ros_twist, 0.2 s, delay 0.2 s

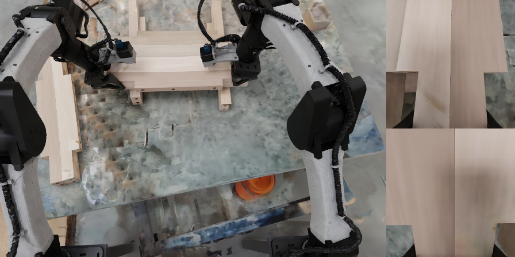R 463 -144 81, -2 15 -99, 100 0 -2, 56. L 463 170 74, -2 -59 -81, -100 0 2, 56. Camera 56 6 723, 36 -4 -93, -4 -100 3

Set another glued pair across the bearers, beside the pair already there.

right_twist: {linear: {x: -0.008, y: -0.003, z: -0.021}, angular: {x: 0.00, y: 0.00, z: 0.00}}
right_gripper: {position: 0.044}
left_twist: {linear: {x: -0.006, y: -0.003, z: -0.025}, angular: {x: 0.00, y: 0.00, z: 0.00}}
left_gripper: {position: 0.044}
